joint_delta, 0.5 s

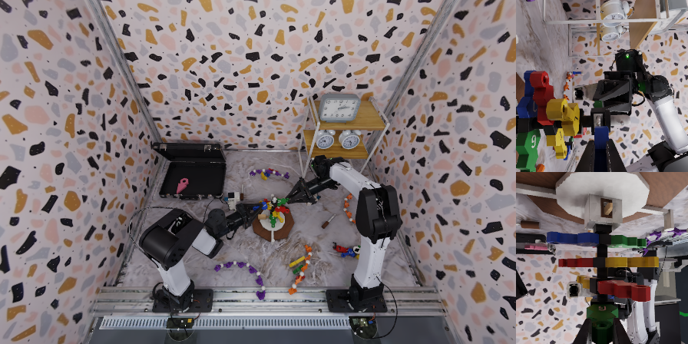R joints 12 117 92 -71 -60 85, 330 -81 151, -23 83 -50, -96 -27 1, 15. L joints -31 101 20 82 28 -89, 295 38 150, 53 -85 2, -2 2 100, 11. Camera -129 62 879, 64 -2 -77, 0 -100 2

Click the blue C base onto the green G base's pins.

R501498500501502500485 L509511532464550509489
